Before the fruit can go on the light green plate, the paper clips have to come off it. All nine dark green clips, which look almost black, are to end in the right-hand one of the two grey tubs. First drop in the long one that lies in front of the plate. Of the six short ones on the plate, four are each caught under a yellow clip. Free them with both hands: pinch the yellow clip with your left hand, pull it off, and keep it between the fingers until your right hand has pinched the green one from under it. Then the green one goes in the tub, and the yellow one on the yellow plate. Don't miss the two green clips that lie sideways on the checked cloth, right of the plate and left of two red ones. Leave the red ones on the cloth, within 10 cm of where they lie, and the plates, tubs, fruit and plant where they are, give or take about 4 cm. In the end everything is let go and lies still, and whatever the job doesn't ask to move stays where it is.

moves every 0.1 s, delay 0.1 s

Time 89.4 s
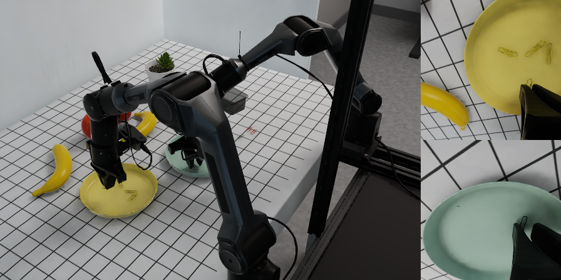C536 R492695485495599511410501456019 L442687456494600506561508422007

R500505500
R500504500
R500504500
R500504500
R500504500
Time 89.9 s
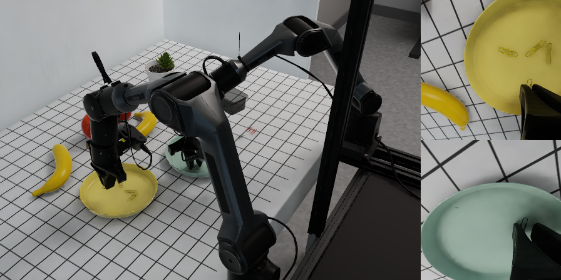C536 R492696485495599511410500456019 L442687456494600506561508422007

R501503500
R501503500
R501503500
R501503500
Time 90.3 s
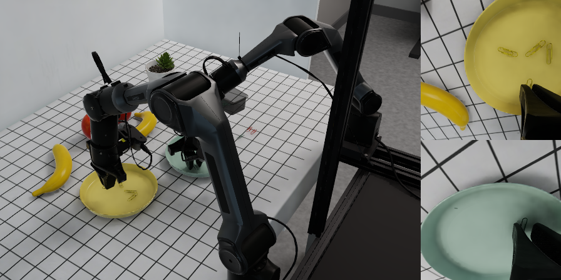C536 R492696485494599511410500456019 L442687456494600506561508422007

R501503500
R501503500
R501502500
R500502500
R500502500
R501502500
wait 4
R500502500500500500481
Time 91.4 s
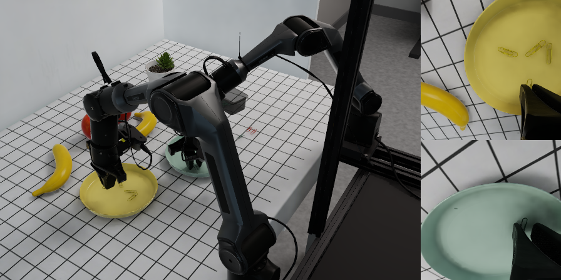C536 R492696485494599511410499456019 L442687456494600506561508422007

R500502500500500500481
R501502500500500500494
R501502500500500500494
R501502500500500500494
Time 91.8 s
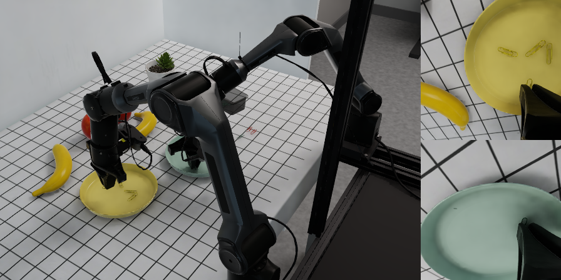C536 R492696485493599511410499456007 L442687456494600506561508422007

R494490502499501501494
R488478503499502503494
R493467524498507505494
R500457542496512507494
